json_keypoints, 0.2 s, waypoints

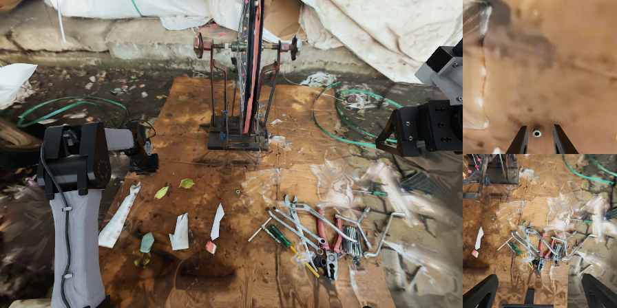R 275 -293 462, 47 0 -88, 2 -100 1, 92. L 496 339 17, 16 3 -99, 18 -98 0, 28. Camera 52 5 711, 61 0 -79, 1 -100 0
{"right": {"points": [218.1, -292.8, 567.4, 273.9, -236.8, 461.2, 275.7, -348.7, 462.1]}, "left": {"points": [476.9, 335.6, 135.2, 500.8, 316.0, 16.8, 492.2, 363.0, 16.9]}}

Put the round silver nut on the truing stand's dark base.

{"right": {"points": [218.0, -292.8, 567.5, 273.8, -236.8, 461.2, 275.6, -348.7, 462.2]}, "left": {"points": [478.3, 335.7, 142.0, 502.8, 316.1, 23.7, 494.1, 362.8, 23.7]}}
